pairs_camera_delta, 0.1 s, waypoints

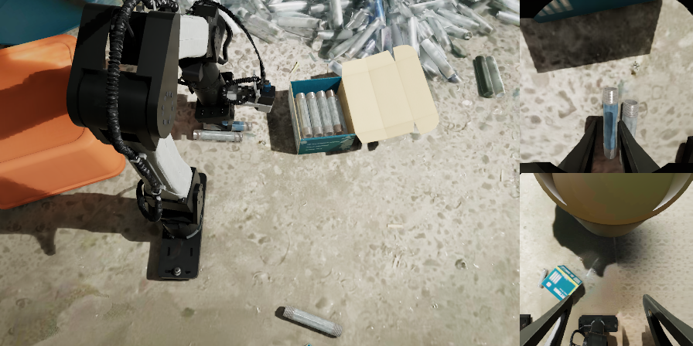R 124 437 286, 44 38 81, -2 91 -42, 94. L -66 -108 848, 22 43 87, -5 90 -43, 30. Camera 750, 0 -42 -91

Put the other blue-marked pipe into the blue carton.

R: position x=+0 y=+0 z=+0 rotation rx=+0.1 ry=+0.0 rz=+0.0 | L: position x=+0 y=+1 z=+7 rotation rx=+0.3 ry=-0.4 rz=+0.0 grip=+1
